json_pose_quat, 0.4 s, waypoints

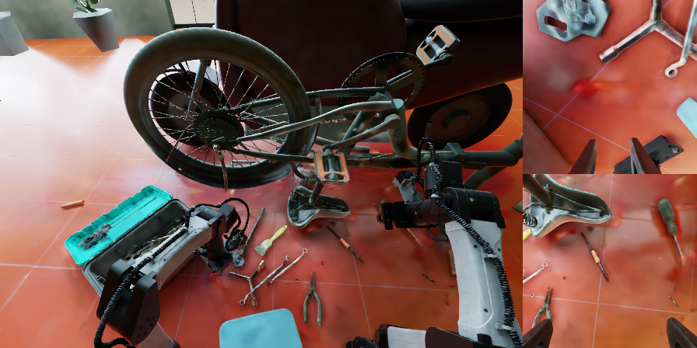R 277 -354 317, 48 0 -88, 2 -100 1, 94. L 234 176 122, -13 4 -99, -77 -63 8, 29. Camera -79 33 887, 69 -1 -72, -4 -100 -2
{"right": {"position": [0.277, -0.354, 0.317], "rotation": [0.002, 0.969, 0.009, 0.245], "gripper": 0.094}, "left": {"position": [0.234, 0.176, 0.122], "rotation": [0.010, 0.900, -0.430, -0.067], "gripper": 0.029}}

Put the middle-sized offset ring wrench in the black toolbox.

{"right": {"position": [0.277, -0.354, 0.318]}, "left": {"position": [0.227, 0.078, 0.072], "rotation": [-0.006, 0.908, -0.418, -0.009]}}
